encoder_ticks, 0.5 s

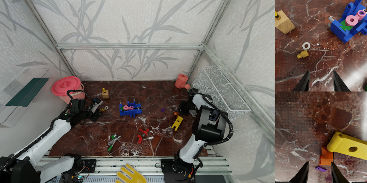R joints -20 108 76 -54 -12 92, 348 -392 52, 14 17 -97, -93 37 -7, 40. L joints -8 69 44 -26 17 21, 308 211 126, 55 -38 -75, -57 -82 0, 36. Camera -53 -57 797, 64 0 -77, 0 -100 0
1823,3271,2910,1434,1914,3092,40,1952,2833,2544,1749,2241,2286,36

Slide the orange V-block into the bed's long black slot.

1825,3281,2898,1432,1914,3092,44,1952,2833,2544,1749,2241,2286,37
